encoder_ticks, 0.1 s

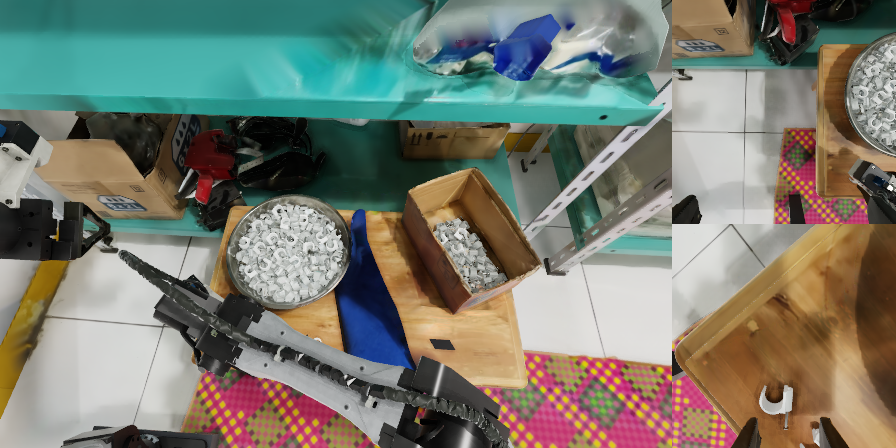R joints 69 134 114 -50 3 18, 204 185 46, 17 29 -94, 77 -63 -6, 35. L joints 12 78 97 -83 6 10, 280 349 294, 46 -1 -89, -1 -100 1, 93. Camera 97 -21 686, 46 5 -89, 6 -100 -3
2828,3573,3343,1478,2080,2250,35,2183,2932,3154,1106,2119,2166,93

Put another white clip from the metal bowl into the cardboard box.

2757,3494,3320,1498,2065,2145,36,2183,2932,3154,1106,2119,2166,93
